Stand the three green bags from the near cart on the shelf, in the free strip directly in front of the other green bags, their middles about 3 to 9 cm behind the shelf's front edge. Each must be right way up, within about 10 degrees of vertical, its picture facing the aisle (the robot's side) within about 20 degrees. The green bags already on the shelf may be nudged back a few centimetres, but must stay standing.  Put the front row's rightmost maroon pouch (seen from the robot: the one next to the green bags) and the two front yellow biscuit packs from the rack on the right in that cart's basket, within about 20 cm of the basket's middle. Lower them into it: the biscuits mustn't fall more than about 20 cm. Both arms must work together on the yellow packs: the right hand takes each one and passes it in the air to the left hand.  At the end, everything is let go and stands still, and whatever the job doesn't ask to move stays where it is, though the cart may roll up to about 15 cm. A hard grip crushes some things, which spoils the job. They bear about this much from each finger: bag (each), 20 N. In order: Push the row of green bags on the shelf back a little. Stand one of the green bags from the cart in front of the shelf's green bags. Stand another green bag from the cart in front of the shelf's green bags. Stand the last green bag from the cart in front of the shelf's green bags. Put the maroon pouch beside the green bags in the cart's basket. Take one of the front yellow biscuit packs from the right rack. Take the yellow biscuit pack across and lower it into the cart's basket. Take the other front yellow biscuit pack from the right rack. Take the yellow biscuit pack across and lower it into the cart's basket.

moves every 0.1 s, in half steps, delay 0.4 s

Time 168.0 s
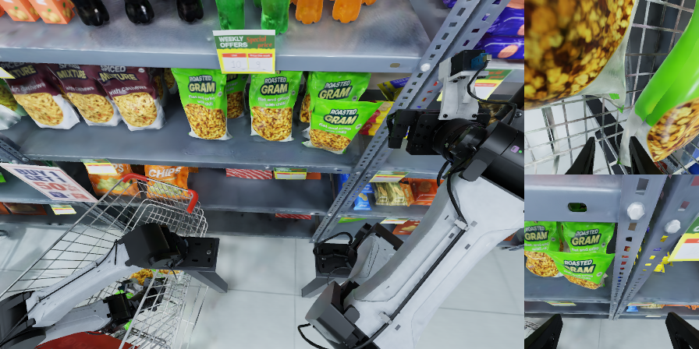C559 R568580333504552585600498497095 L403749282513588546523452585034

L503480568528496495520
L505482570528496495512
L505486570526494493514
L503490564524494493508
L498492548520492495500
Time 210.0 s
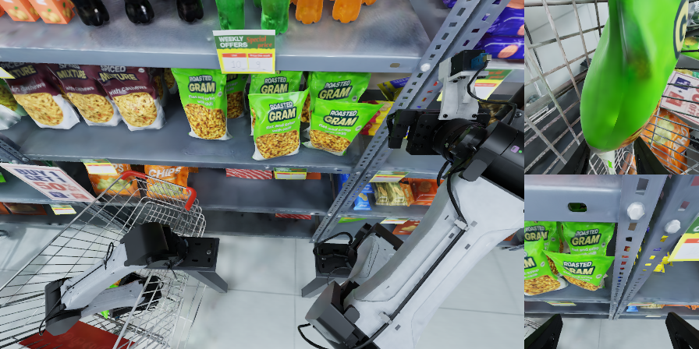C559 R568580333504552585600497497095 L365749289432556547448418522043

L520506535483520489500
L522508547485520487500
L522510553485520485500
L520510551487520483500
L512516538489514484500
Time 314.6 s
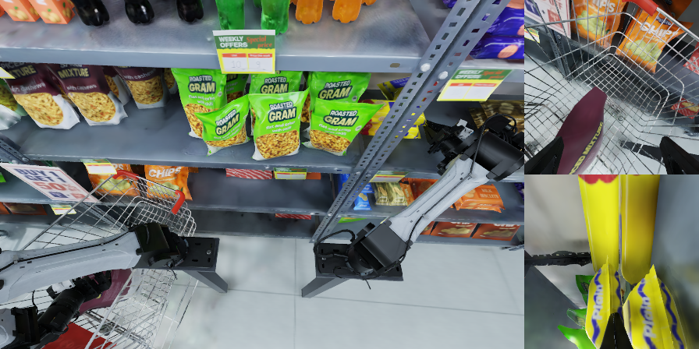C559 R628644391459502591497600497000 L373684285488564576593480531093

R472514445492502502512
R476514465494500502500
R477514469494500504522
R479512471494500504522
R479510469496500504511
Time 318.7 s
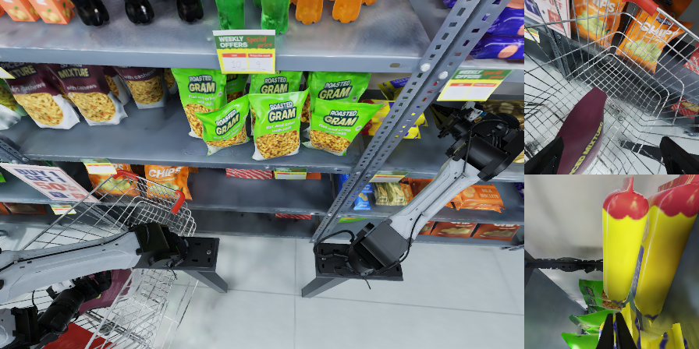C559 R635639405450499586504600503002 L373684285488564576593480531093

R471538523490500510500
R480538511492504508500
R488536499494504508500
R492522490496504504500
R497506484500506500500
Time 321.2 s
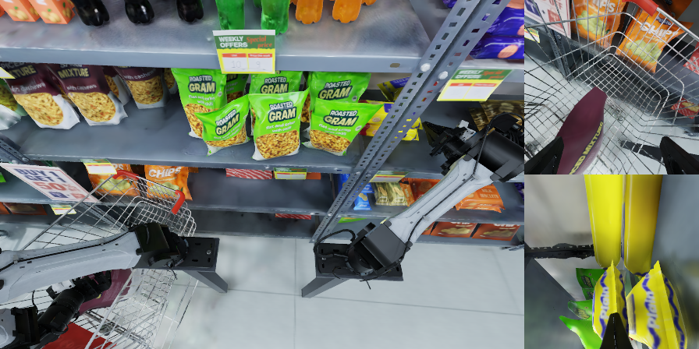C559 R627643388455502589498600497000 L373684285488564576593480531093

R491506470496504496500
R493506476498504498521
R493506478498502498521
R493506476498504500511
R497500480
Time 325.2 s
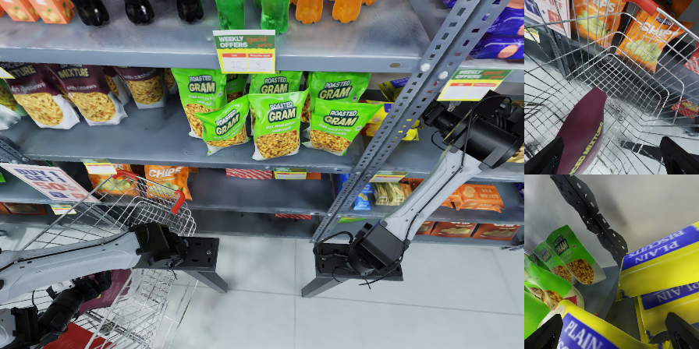C559 R616633403444507583570558543094 L373684285488564576593480531094

R495512484
R493512484496504504500
R493512486
R493510486496502504500
R493510484494500504500
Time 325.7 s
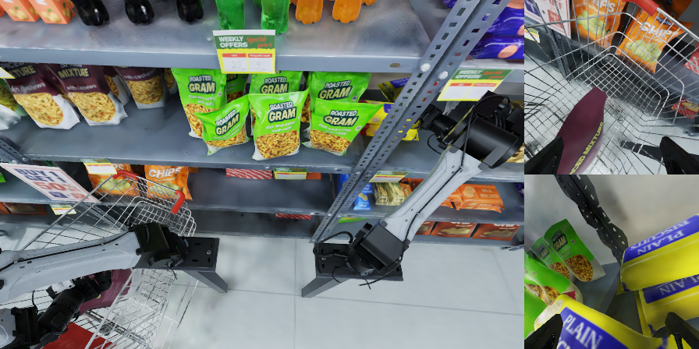C559 R614635401445507583571557542094 L373684285488564576593480531094

R491510488494500506500
R492510492494500506500
R492510496496500506500
R494508498496500506500
R494508498496500506500
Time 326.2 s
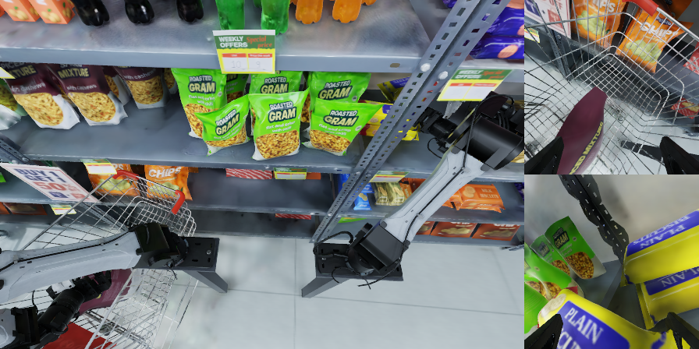C559 R614636399446507584572556541094 L373684285488564576593480531094

R496508500494498506500
R496508500494500506500
R498508500494500506500
R498508500496500506500
R498508500496500506500
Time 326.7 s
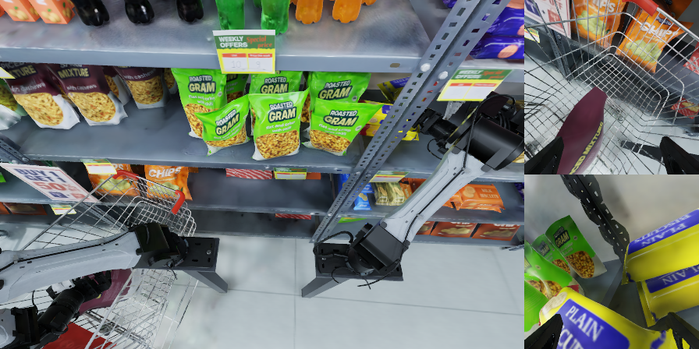C559 R613636398446507584572555541094 L373684285488564576593480531094

R500508498496500504500
R498510498
R498510500
R498508500
R498508500
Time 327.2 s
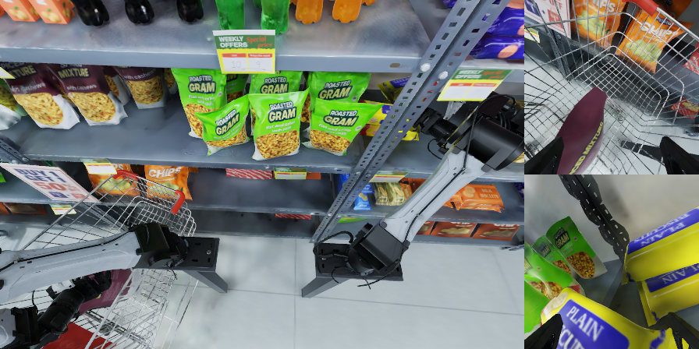C559 R613636397446507584572557540094 L373684285488564576593480531094

R498508500
R498506500
R498506500
R498506500
R494504506496500500500
R491502512494500498500
R487500513492500496500
R480500511490498492500
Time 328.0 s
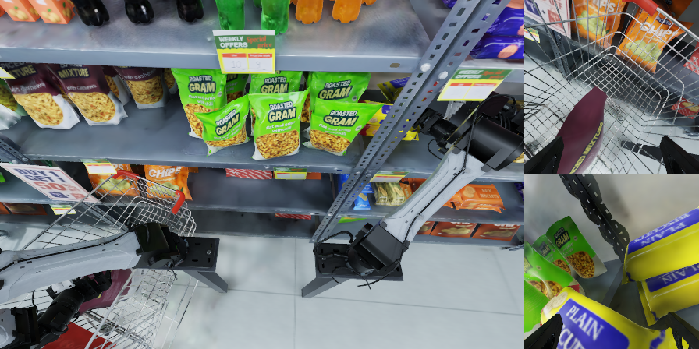C559 R613636397446507584572556541094 L373684285488564576593480531094

R478500499492496492500
R477500489494494494500
R475498477496492496500
R477498471496492498500
R477498467496492500500
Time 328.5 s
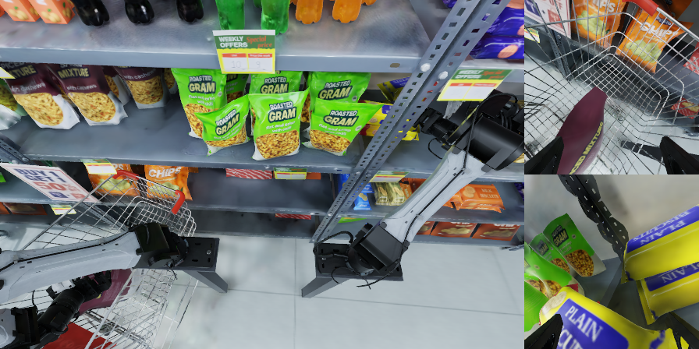C559 R613636398446510584572557540094 L373684285488564576593480531094

R478498463496492502500
R481498473498494504500
R481498473498496504500
R483498475
R481498473
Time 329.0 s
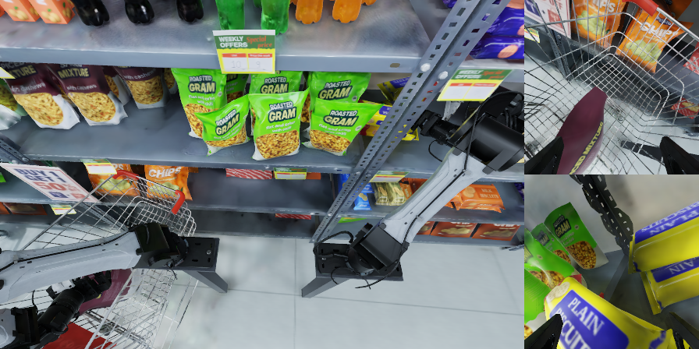C559 R611636394444515582574554541094 L373684285488564576593480531094

R485498481
R485498481496496504500
R485500481
R485498477496496504500
R485500479
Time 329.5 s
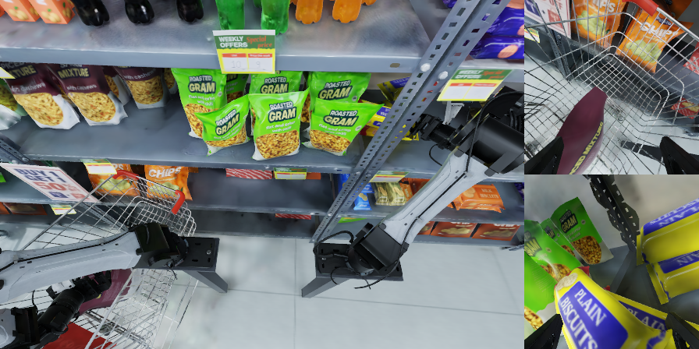C559 R609636390443515581573554542094 L373684285488564576593480531094

R487500485
R490500490
R490500494494500504500
R492500494494500504500
R492500496494500504500
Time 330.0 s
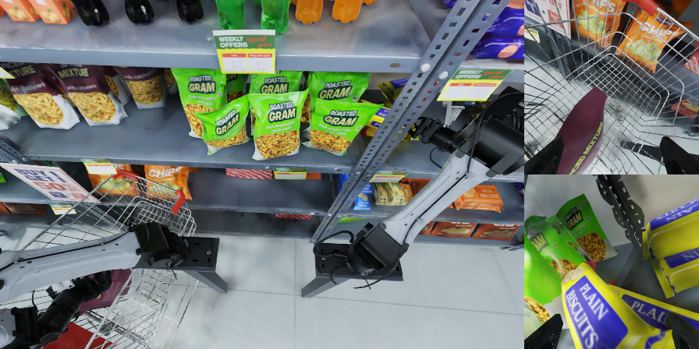C559 R608636387441514580572554544094 L373684285488564576593480531094

R492500496494500504500
R494502496494500502500
R494502498
R496502500
R496502500
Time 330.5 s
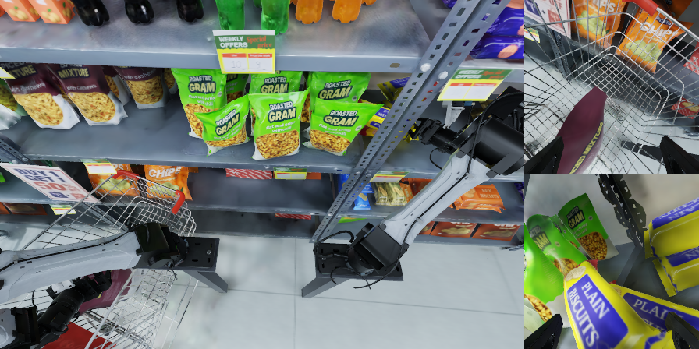C559 R608635386441514579572554544094 L373684285488564576593480531094

R496504500
R498504502
R500504504
R502504506502502494500
R502504506502502494500
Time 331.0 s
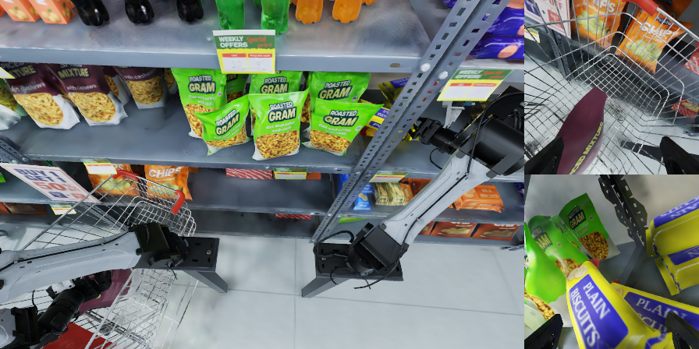C559 R607635386440514579571556544094 L373684285488564576593480531094

R502504506502502494500
R504502506
R504502506502500494500
R504502506502500494500
R514498503502502494500
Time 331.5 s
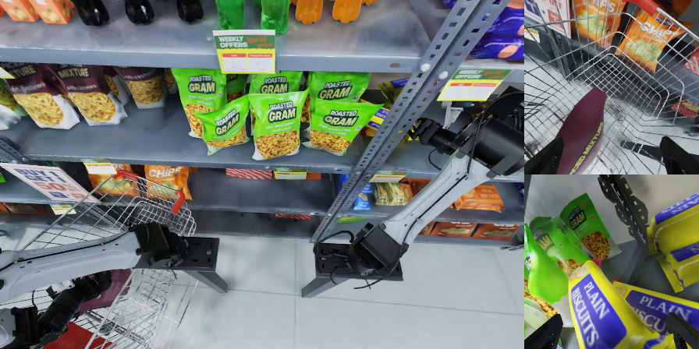C559 R606635385440514579570558543094 L373684285488564576593480531094

R522494503500506496500
R537496482496512506500
R552498462491520514500
R560502443487526523500
R565504433485530529500
R553498442485526531500
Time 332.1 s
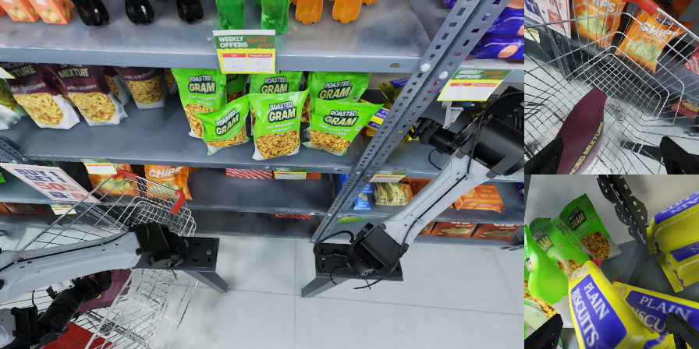C559 R606635385440514579569558542094 L373684285488564576593480531094

R542496452485524531500
R531486467491518530500
R523478477495518530500
R521472485497516530500
R521468487499516528500
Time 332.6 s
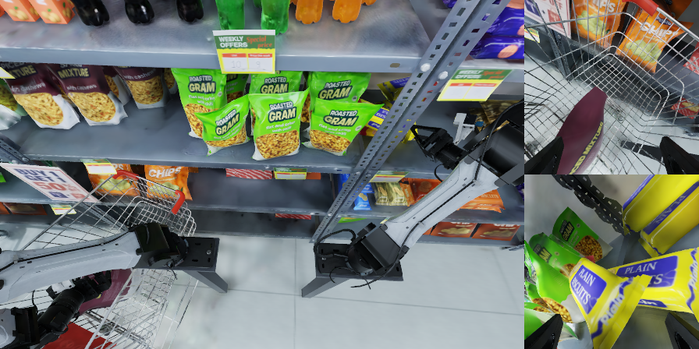C559 R613640375450514585559578521094 L373684285488564576593480531094

R528464489499514528500
R526466489499514528500
R522466489501514526500
R520466489501512522500
R524466491503510514500
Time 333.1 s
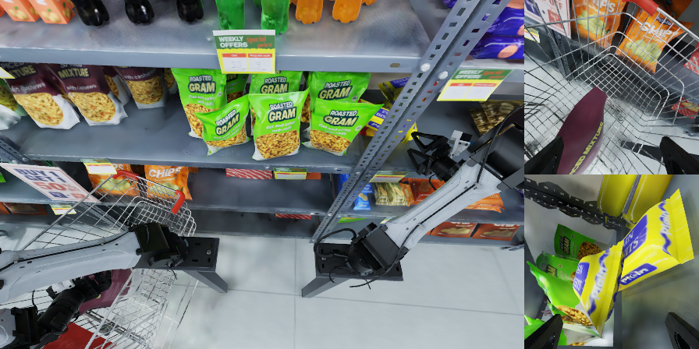C559 R611644370455514588536593504094 L373684285488564576593480531094

R516472489501508518500
R509478486499508522500
R503480486501506522500
R499480488503502516500
R496482490504496510500
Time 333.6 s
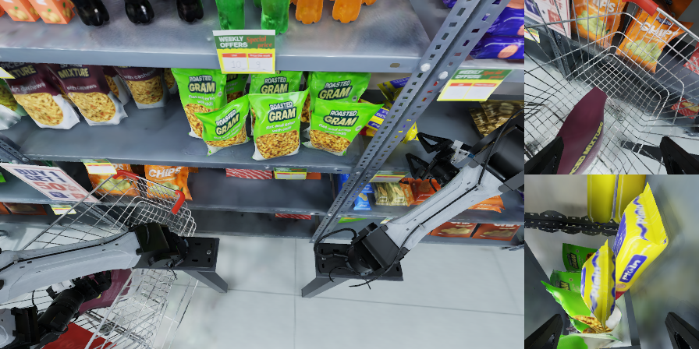C559 R612645368462511592512599493094 L373684285488564576593480531094

R504480496510494498500
R506478496512494491500
R506478496512494489500
R506480496513494487500
R506482498511496487500
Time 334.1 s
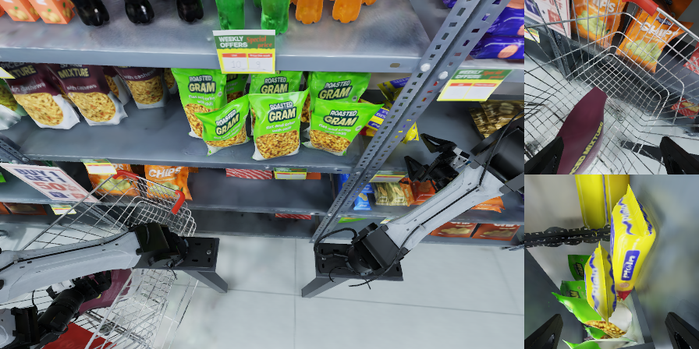C559 R612645366466511593497599487094 L373684285488564576593480531094

R508486498509496488500
R506492500506498494500
R506496500
R506500500
R506502500
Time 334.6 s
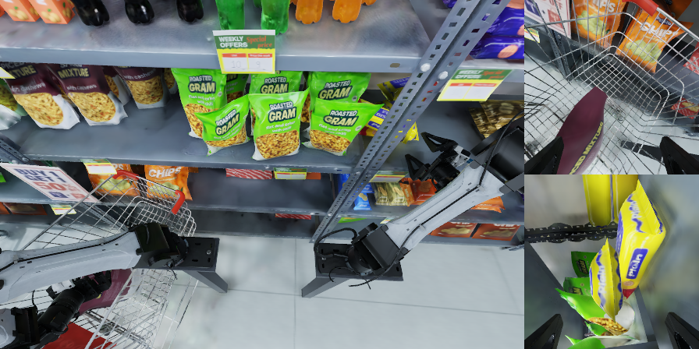C559 R612643366464509593498599490094 L373684285488564576593480531094

R504502500
hold
hold
hold
R485502517
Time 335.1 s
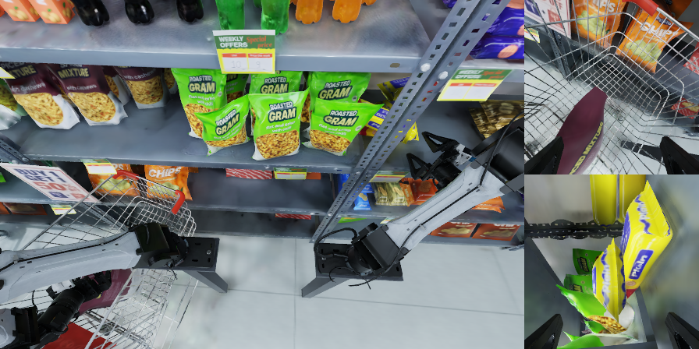C559 R612642366463507593502600493094 L373684285488564576593480531094

R469502533500498500500
R456502546
R446502552502498502500
R466500538
R477498533
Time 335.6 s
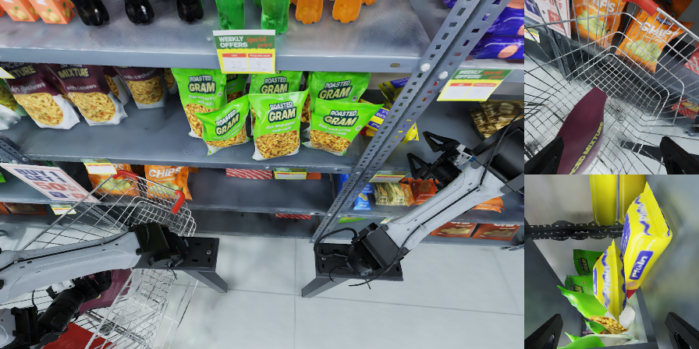C559 R612642367463507593501600493094 L373684285488564576593480531094

R481494529502506498500
R477496531
R479500523
R483504519
R489504517500506502500
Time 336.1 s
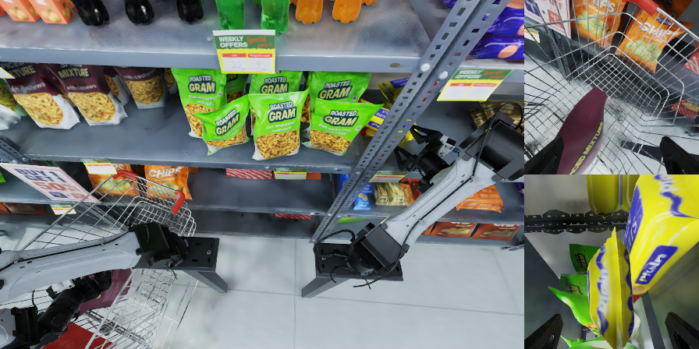C559 R604642374459505591500600494094 L373684285488564576593480531094

R487506517500506502500
R485504519
R487500519
R489498519
R491500516
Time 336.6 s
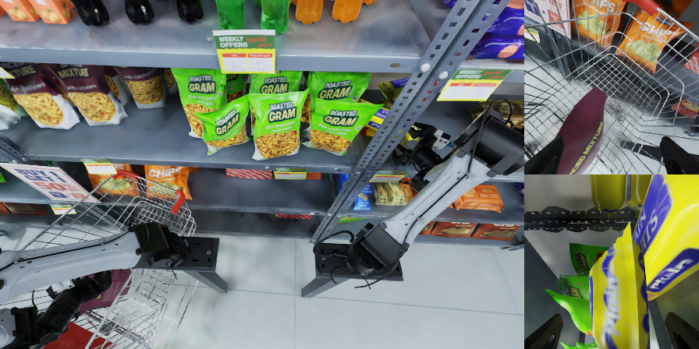C559 R600641378459505591501600495094 L373684285488564576593480531094

R495500512500506500492
R498500508500506500492
R500502506500506500484
R500502506498504500484
R500502504498504500484
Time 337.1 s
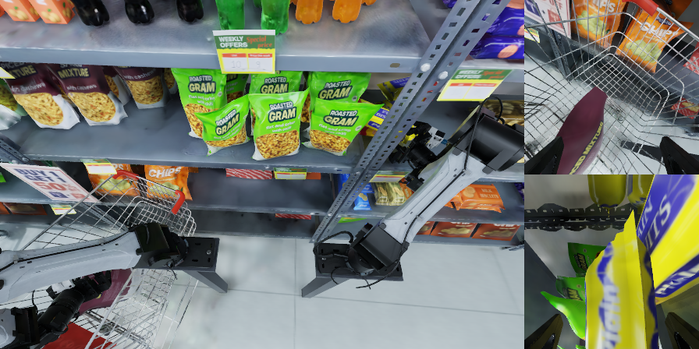C559 R598641381458504591501600496093 L373684285488564576593480531094

R498502504498504500484
R498502502500502500484
R498502500500502500484
R498506498498500502484
R498508498496500504484
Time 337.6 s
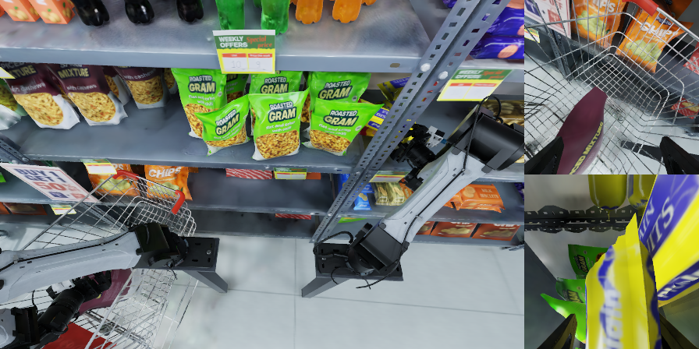C559 R598641382460504591500600496066 L373684285488564576593480531094

R498508498496500504492
R498508498496500504492
R498508498496500504492
R498506498
R498506498
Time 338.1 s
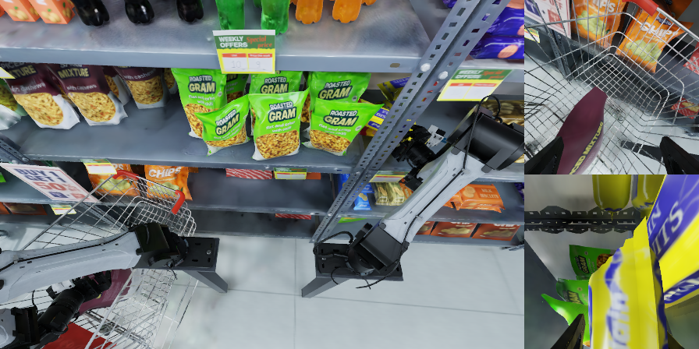C559 R598641382460503592502600497054 L373684285488564576593480531094

R498506498
R498506498
R498506498
R498506498
R498506498
R504494496 L500470500
R510480492500500504490 L502440500
R510480492 L502440502
R529476481 L511430516500506500500
R549470472 L523432533500510498500
R553468470500500502490 L528440535500512496500
R561464467500502500490 L530440547496518498500
R559460469500504498490 L534444555494522502500
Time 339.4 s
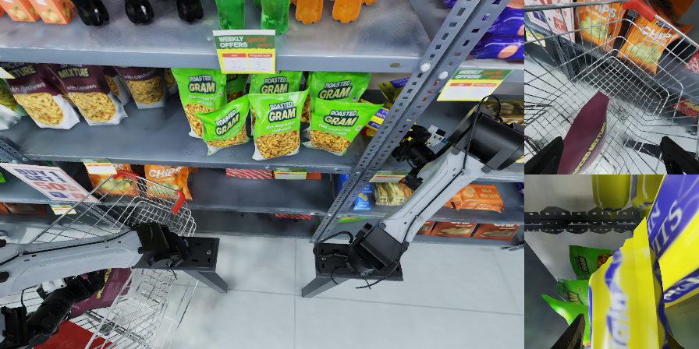C559 R598641382461504592501600496054 L372677284486565575594484531094

R559458467 L543448560494524500500
R564448459498508492490 L543446562492524502500
R566438451497512488490 L541448558492524504500
R564432449495514486490 L543450558492524504500
R558426445493516482490 L545450558492524504500
